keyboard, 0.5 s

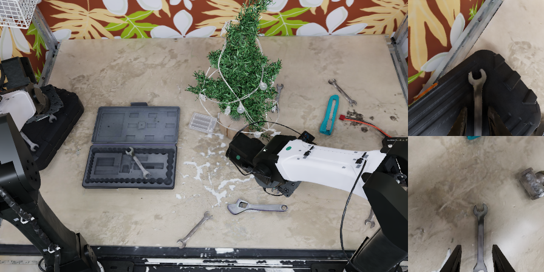R 171 807 362, 38 84 39, 71 1 -70, 36. L -476 771 562, -28 81 52, 87 -2 49, 21. Camera 853, -4 86 51, 100 4 0

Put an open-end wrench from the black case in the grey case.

L> x21
